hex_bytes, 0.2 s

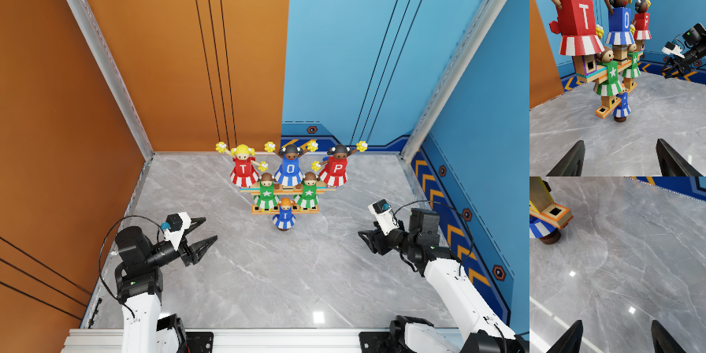R 329 756 419, -38 64 67, 87 -1 50, 64. L -153 647 358, 82 8 57, 57 1 -82, 65. Camera 883, 0 77 64, 100 0 0

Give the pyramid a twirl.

done
